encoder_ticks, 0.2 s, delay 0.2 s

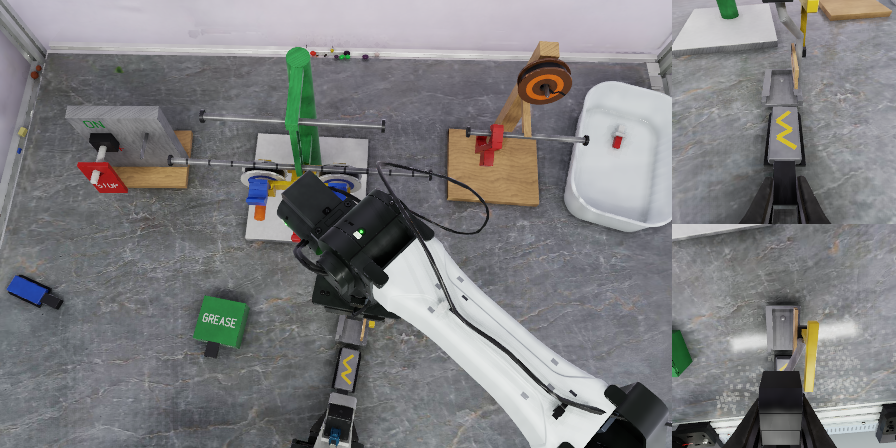R joints 45 119 112 -84 -1 55, 274 -21 148, -2 0 -100, -16 -99 0, 22. L joints -91 104 43 -10 -59 -69, 145 -1 40, 86 -16 -49, -18 -98 -1, 16. Camera 142 2 817, 33 1 -94, 3 -100 0
2565,3403,3321,1094,2037,2673,22,1018,3235,2538,1932,1372,1263,16

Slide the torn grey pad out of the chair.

2558,3442,3305,1107,2054,2676,11,1004,3224,2543,1892,1354,1227,11
